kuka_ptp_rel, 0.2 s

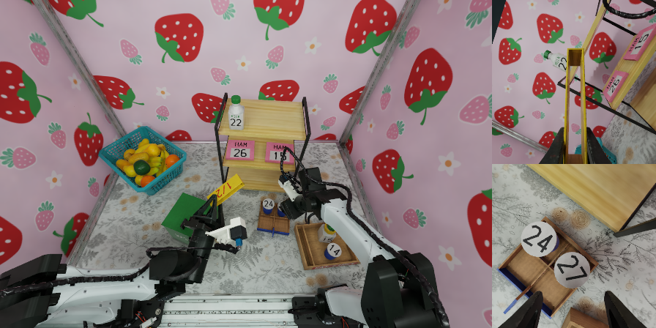R joints 9 79 51 -36 -10 -20, 314 -221 101, 42 25 -88, 52 -85 1, 59. L joints -74 78 32 68 -57 85, 227 22 298, 95 -26 19, 6 -43 -90, 17. Camera -52 -59 791, 63 0 -77, -1 -100 0

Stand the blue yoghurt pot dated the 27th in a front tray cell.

R: PTP_REL {A1 0.11, A2 1.04, A3 -0.52, A4 2.36, A5 -0.08, A6 0.67}
R: GRIP(59.8)
L: GRIP(0.0)
